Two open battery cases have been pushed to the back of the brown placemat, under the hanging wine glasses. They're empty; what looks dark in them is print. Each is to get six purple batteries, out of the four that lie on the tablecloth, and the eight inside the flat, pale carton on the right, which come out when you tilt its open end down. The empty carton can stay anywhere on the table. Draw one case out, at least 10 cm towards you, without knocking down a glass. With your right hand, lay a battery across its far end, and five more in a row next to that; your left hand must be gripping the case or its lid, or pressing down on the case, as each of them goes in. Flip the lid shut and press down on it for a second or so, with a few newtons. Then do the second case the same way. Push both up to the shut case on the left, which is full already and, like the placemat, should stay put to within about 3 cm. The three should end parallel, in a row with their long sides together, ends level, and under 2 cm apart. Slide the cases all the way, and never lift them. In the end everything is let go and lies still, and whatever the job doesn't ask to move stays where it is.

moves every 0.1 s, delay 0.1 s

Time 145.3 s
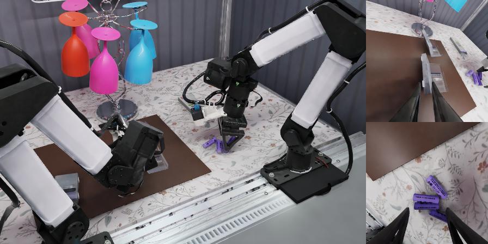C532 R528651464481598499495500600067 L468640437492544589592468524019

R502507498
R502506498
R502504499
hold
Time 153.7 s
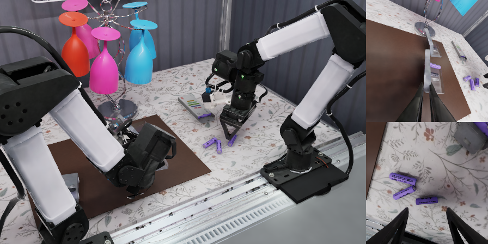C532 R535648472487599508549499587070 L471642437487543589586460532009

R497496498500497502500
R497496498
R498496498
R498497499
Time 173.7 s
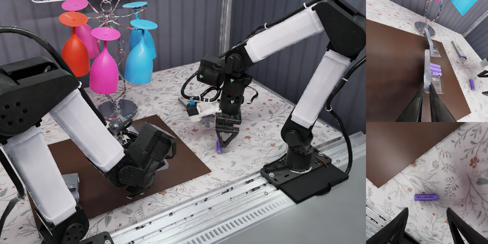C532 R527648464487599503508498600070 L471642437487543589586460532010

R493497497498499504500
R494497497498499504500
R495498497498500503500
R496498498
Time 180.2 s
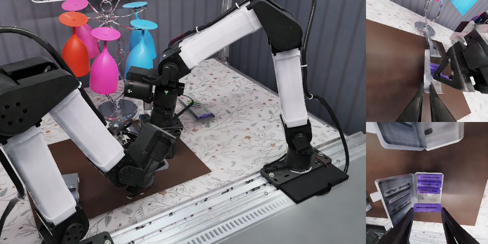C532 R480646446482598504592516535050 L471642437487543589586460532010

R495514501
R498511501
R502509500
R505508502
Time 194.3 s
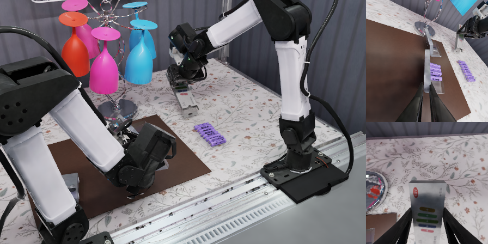C532 R495636529472576559590500543055 L471642437487543589586459532010

R498499500
hold
hold
R498506502494500497500
R497513504487500494500
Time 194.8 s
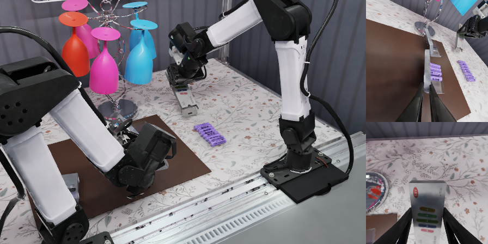C532 R494636529472576559590500543055 L471642437487543589586459532010

R503524495476499488500
R516536482467499482500
R521538479466500481500
R519535480467500483500
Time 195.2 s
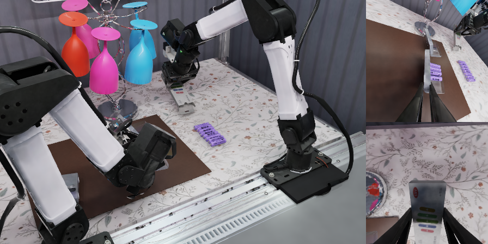C532 R491641532480588543590499544055 L471642437487543589586459532010

R514529486472501486500
R510524492476501488500
R509523492479501489500
R511523490481501490500
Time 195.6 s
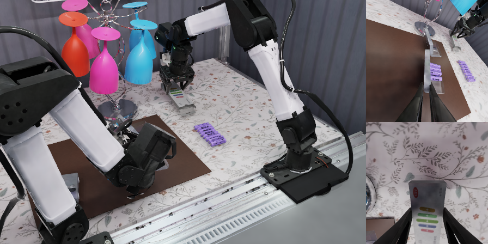C532 R490647535488596525590500544055 L471642437487543589586459532010

R509522493484501492500
R506520499488501494500
R506514498491501495500
R509510492492501495500
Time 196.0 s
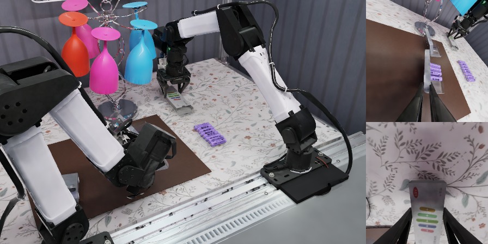C532 R488652538491598518590501543055 L471642437487543589586459532010

R511506488493500495516
R511505488494500496516
R510506489494500496510
R510506489494500496500
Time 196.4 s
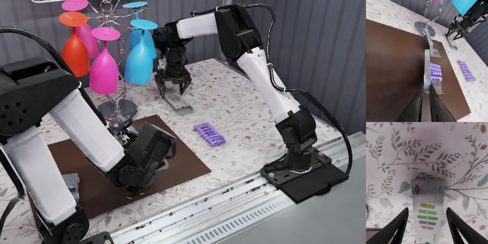C532 R489653538492598516590500543070 L471642437487543589586459532010

R509505490495500497500
R507505493496500498500
R505496496
R504488497
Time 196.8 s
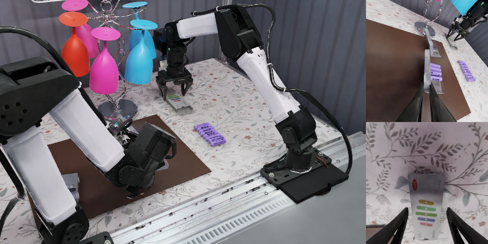C532 R491653536494599513590500543070 L471642437487543589586459532010

R502480498
R499473501
R504477491
R510484479
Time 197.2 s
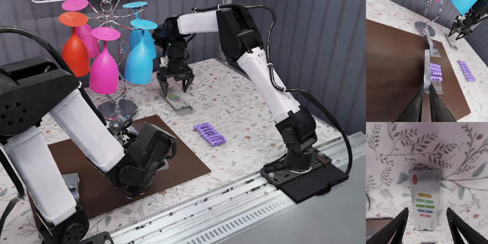C532 R491648535495599512590500543070 L471642437487543589586459532010

R513486470503501502500
R508477473508501506500
R505471472510501509500
R505472467510501508500
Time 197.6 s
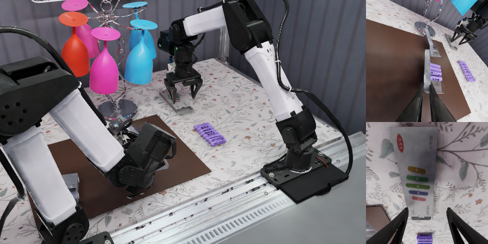C532 R500649523498600508590499543070 L471642437487543589586459532010

R511477459508502506500
R516481454507502505500
R521484448507503504500
R525485445507503504500
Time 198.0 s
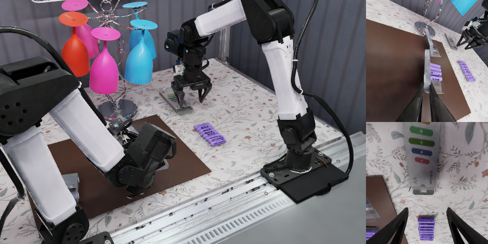C532 R507645505496600509590499543070 L471642437487543589586459532010

R527487442507503504500
R528490441506504503500
R528493441506504503500
R528496441506504503500
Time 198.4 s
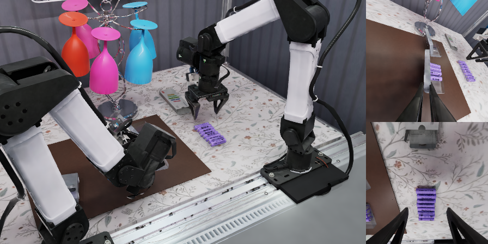C532 R518643483496599511590499544070 L471642437487543589586459532010

R522502454505503503500
R517507467505502503500
R509507485504503502500
R503504496504503501500
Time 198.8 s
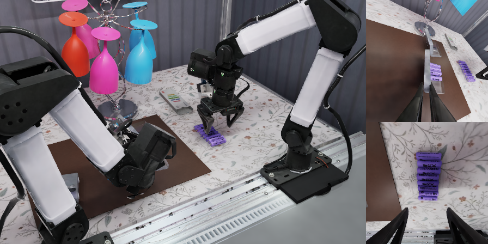C532 R525645468495599512590499545070 L471642437487543589586459532010

R497499503504503502500
R497498504504502503500
R497498504504501502500
R497498504504501502500
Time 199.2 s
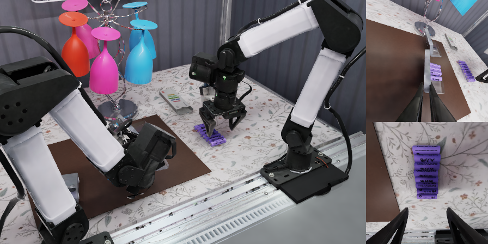C532 R525645468495599513590499543070 L471642437487543589586459532010

R498498503503501502500
R499498502
hold
hold
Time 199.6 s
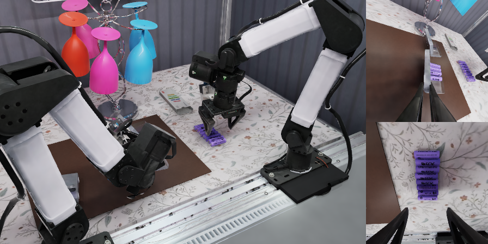C532 R524644469493599516591500542070 L471642437487543589586459532010

hold
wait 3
R500510499
R500519499
R499519499
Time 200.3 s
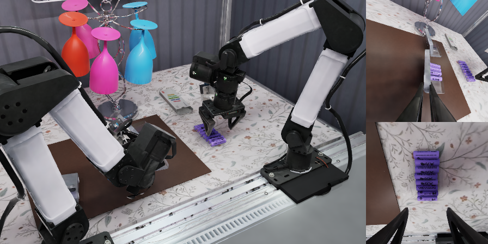C532 R525646469493599516591500542070 L471642437487543589586459532010

R496514500501499501500
R493511502
R495512502
R498512501
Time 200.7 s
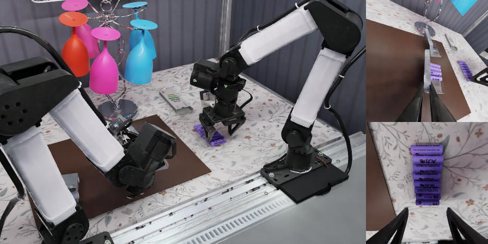C532 R524650469492598516590500543070 L471642437487543589586459532010

R501512500499500499500
R500508501
R500505501
R499503501
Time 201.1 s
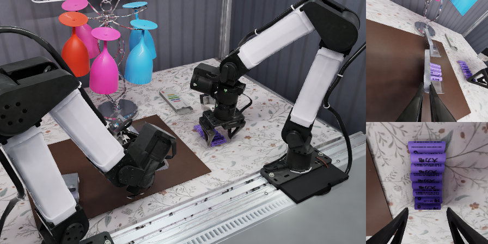C532 R524653469492598516590500543070 L471642437487543589586459532010

R500503500
R500503500
R501503500
R501502500
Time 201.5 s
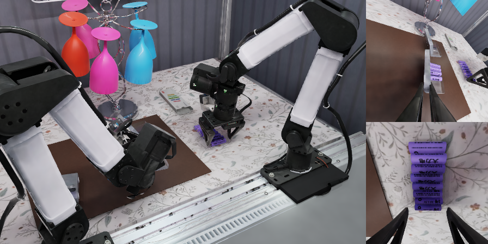C532 R524653469493598516590500543070 L471642437487543589586459532010

hold
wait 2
R499500499500500500495
R499500500500500500495
R499500500500500500492
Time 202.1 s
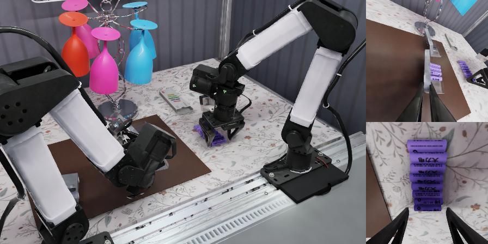C532 R524653469493599516590499543066 L471642437487543589586459532010

R499499500500500500492
R499499500500500500492
R499499500500500500492
R499494500500500500492
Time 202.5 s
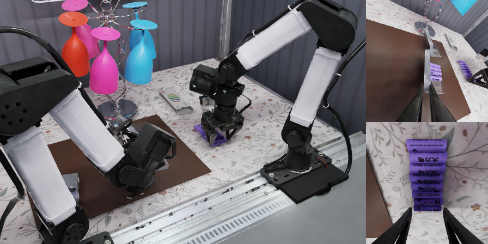C532 R524654468493599516590499543054 L471642437487543589586459532010

R499489500500500500492
R501481500500500500492
R502473500500500500495
R481472487498501502495
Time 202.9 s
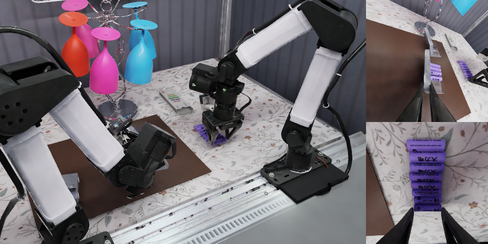C532 R525651469494599515590499543050 L471642437487543589586459532010

R461475474495502504506
R446482461492507506500
R444488456488513506500
R446492457488513505500
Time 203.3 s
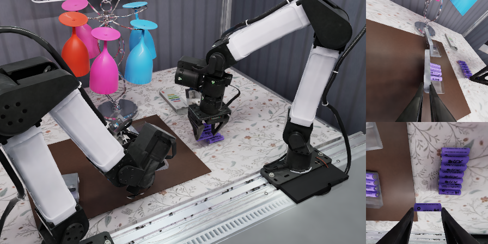C532 R509644459489599511590506543050 L471642437487543589586459532010

R445493458489511505500
R445495462492508506500
R445497466494506506500
R452501476496504505500
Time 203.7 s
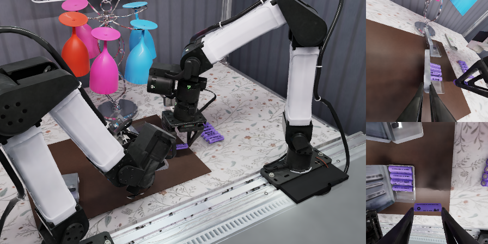C532 R492644447486599503592512537050 L471642437487543589586459532010

R459504484497503503500
R475502492498503502500
R486499496499502502500
R493495497499501502500
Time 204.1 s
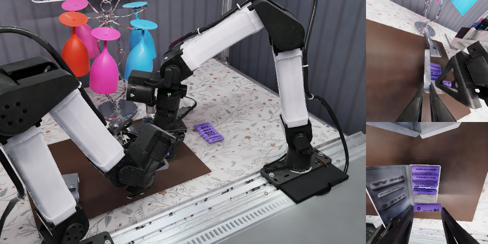C532 R483646443485599502593514535050 L471642437487543589586459532010

R494495497
R494495497
R494495498
R495496498
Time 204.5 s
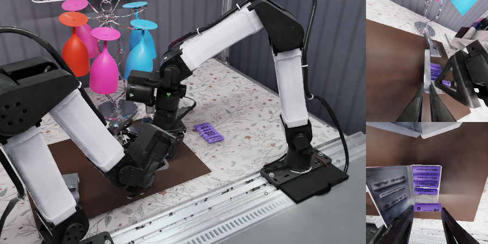C532 R482646443484599501593515535050 L471642437487543589586459532010

R498498498
R500499499
hold
hold
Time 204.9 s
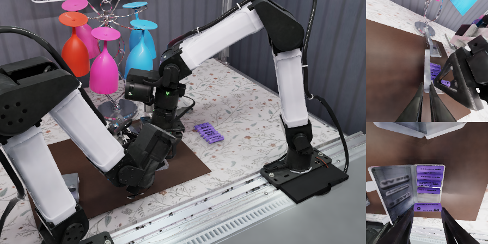C532 R481645443483599501592516535050 L471642437487543589586459532010

hold
R498505500
R496510499500499500500
R495514499
R495516499500499502500
R498514500500499501500
R503513500
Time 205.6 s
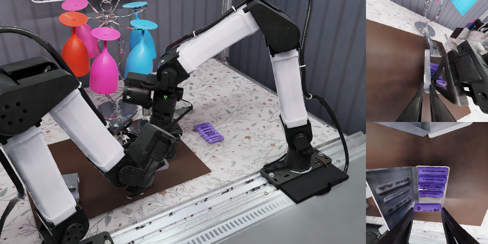C532 R479648443481598501592517535050 L471642437487543589586459532010

R505512501
R506511503
R505508508
R504507513
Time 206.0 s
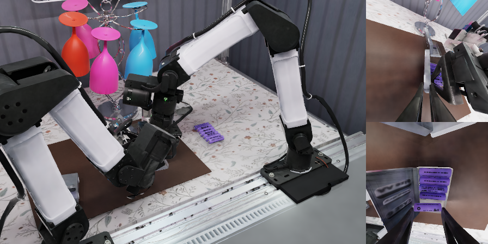C532 R479649443481598501592518535050 L471642437487543589586459532010

R505507511
R506507509
R505506505
R505506503
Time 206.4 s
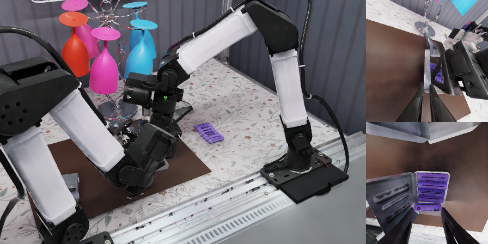C532 R479649445481598501592518535050 L471642437487543589586459532010

R505506503500499498514
R505506503500499498510
R505505503500499498505
R505505502
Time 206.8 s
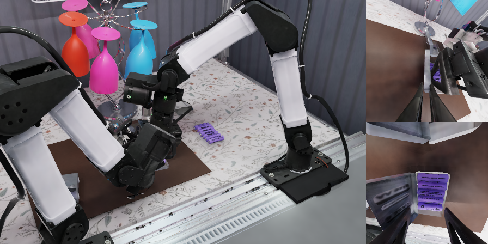C532 R479649445481598500592517536061 L471642437487543589586460532010

R504504500
R502503500
hold
R503499500
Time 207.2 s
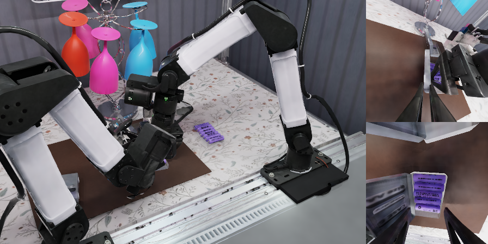C532 R480651445483599500592516537061 L471642437487543589586460532010

R505497500
R508493500
R509487500
R519476504500502501500
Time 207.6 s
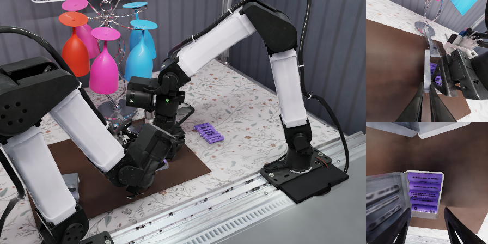C532 R482652445485599500592514537061 L471642437487543589586460532010

R530466507
R545468522503501499506
R555475534507498497506
R563488545511494493508
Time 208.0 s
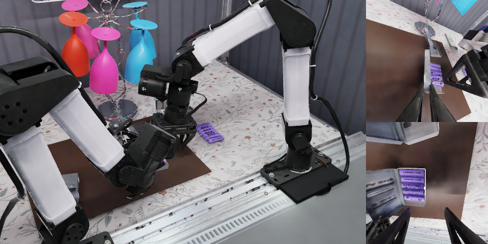C532 R493644451484599501593515535066 L471642437487543589586460532010

R565495550515489491505
R562500548514489492500
R560502545512490493500
R546505536509494496500
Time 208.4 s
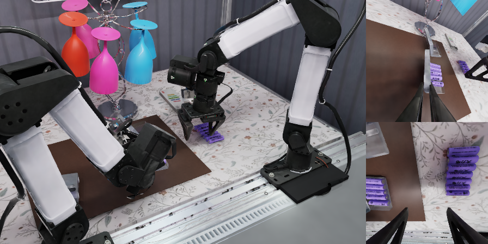C532 R514645466492599510592503540070 L471642437487543589586460532010

R531507529507497499500
R512509518506497502500
R500510511506497503500
R495508507505498503500
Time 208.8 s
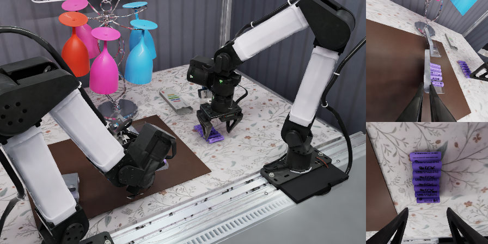C532 R523650471494599513591500542070 L471642437487543589586460532010

R495507506504499502500
R498507504503500501500
R502507502502500499500
R501504502
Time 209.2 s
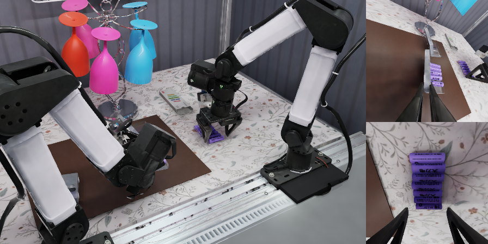C532 R523653471493599514591501542070 L471642437487543589586460532010

R500501503
R500499503
R500499503
R500499503
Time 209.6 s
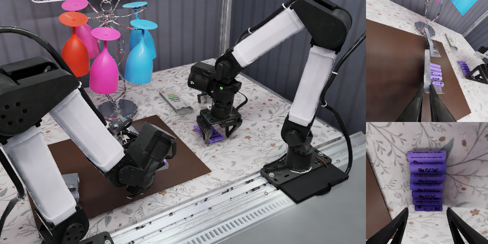C532 R523654472493599514591501542070 L471642437487543589586460532010

R501499503
R501499502
hold
hold
hold
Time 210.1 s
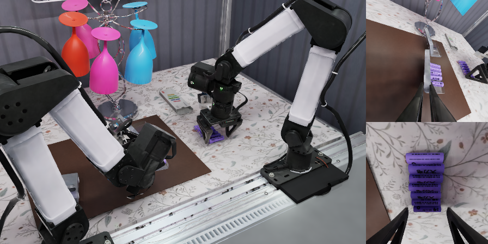C532 R523654472494599515591499542070 L471642437487543589586460532010

hold
hold
R499499500500500501495
R499498500500500501495
R499498500500500501492
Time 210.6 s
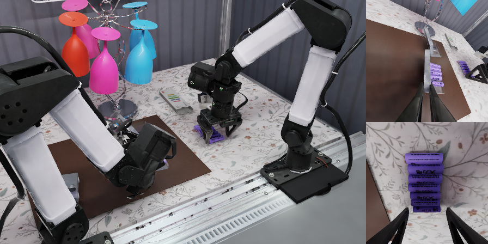C532 R523654472494599515591499542066 L471642437487543589586460532010

R499498500500500501492
R499498500500500501492
R500499500500500500492
R500495500500500500492
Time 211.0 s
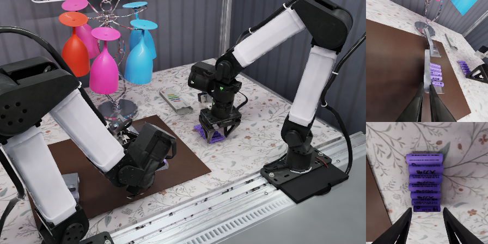C532 R523653472493599516591499542054 L471642437487543589586460532010

R500490499500500500492
R502482498499500499492
R504475498499500498495
R482474485497501501495
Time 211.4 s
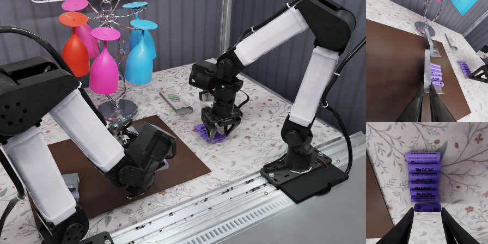C532 R524650472494599516591499542050 L471642437487543589586460532010

R462477470494502503506
R447483454490506505500
R443489448487513505500
R445494448486514505500
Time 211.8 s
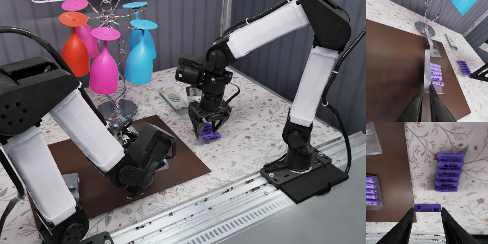C532 R510644461489599511590506543050 L471642437487543589586460532010

R446496450487512504500
R446498455489508504500
R444500458491505505500
R451504469494504504500
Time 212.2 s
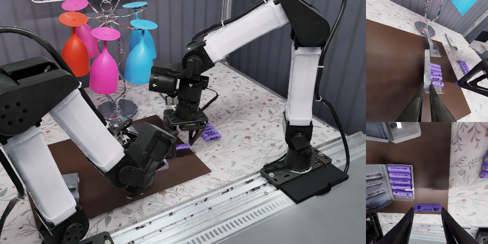C532 R493643446486599502592513537050 L471642437487543589586460532010

R458507477495503503500
R472505488497502501500
R483502493498502501500
R490499496
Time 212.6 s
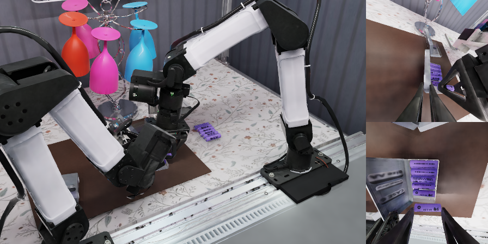C532 R484645442485599500593514535050 L471642437487543589586460532010

R492499496
R492499496
R493499496
R494499497
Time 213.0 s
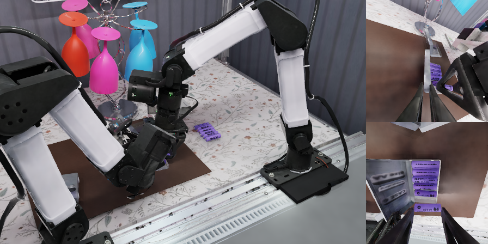C532 R483645441484599500593515534050 L471642437487543589586460532010

R496500498
R498501499
hold
hold
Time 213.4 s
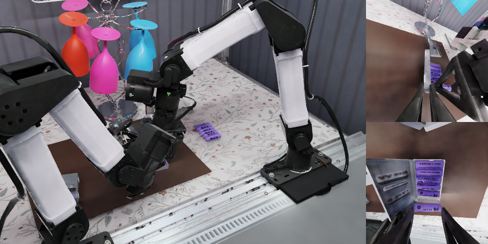C532 R482645441484599499593516534050 L471642437487543589586460532010

hold
R499505498500499500500
R497510496500498500500
R496514496
R497516498500499501500
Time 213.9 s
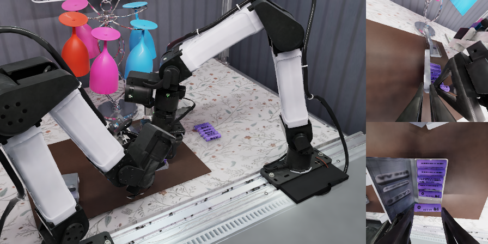C532 R481647440484599499592516535050 L471642437487543589586460532010

R500513500
R505512501500499499500
R505510502
R504508504
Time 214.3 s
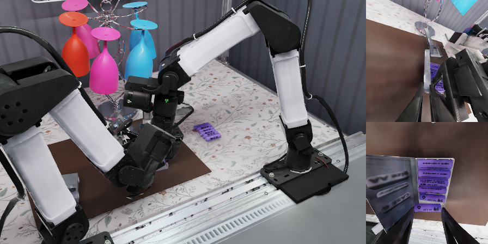C532 R481649440483599499592516535050 L471642437487544589586460532010

R504506507
R504505510
R504505509
R505505508
